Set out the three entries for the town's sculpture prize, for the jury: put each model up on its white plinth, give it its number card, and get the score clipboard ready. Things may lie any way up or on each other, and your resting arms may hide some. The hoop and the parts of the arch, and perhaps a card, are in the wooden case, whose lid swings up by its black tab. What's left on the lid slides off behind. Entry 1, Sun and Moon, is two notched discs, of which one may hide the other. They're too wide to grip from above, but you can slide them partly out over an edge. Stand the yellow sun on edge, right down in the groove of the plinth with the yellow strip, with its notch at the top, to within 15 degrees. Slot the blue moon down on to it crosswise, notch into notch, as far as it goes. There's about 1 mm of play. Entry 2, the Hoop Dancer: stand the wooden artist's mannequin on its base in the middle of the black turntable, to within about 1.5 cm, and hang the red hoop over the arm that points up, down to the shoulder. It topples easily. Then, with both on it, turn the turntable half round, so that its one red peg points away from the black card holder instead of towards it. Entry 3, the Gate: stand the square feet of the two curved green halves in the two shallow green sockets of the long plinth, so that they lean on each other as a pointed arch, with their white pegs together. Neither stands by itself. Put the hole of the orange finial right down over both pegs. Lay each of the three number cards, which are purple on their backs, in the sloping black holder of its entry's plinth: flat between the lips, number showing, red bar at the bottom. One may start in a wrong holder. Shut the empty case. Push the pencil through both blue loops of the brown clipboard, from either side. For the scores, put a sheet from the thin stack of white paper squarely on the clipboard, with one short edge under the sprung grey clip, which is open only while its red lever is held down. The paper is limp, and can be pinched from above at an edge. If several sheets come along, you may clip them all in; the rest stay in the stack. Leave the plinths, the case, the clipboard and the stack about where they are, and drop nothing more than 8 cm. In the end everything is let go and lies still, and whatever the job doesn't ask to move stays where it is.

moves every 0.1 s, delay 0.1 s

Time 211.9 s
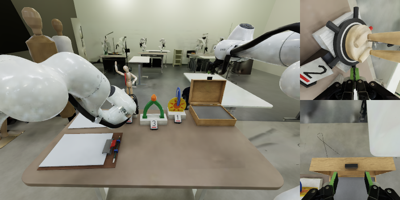C528 R622560474500582558600500500058e616524318 L479623443528571565528429565000e433525313

L512481491
L507488494
L502496499
L502499499
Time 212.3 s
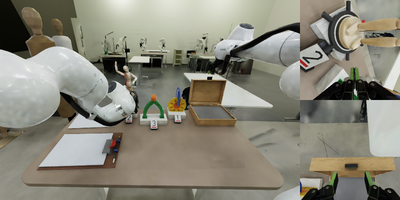C528 R622560474500582558600500500058e616524318 L483617440528571565528429565000e434522307

hold
hold
L502499501
L502499501
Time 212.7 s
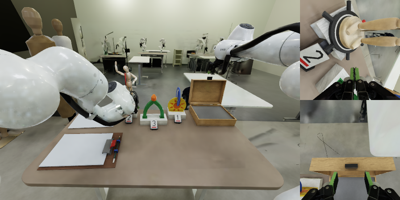C528 R622560474500582558600500500058e616524318 L483617440528571564528430565000e434522306

hold
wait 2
R500509506 L499490488499502501500
R500517513 L498480476499504502500
R501521517 L493475459496508506500
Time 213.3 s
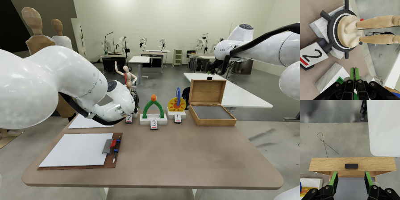C528 R622562475500582557600500500058e616525319 L483614438529571564530430565000e433521304

R501511511 L491487467496507506500
R501507507 L491489470496506507500
R500503503 L493492475497506507500
R500507505 L498489472496506505500
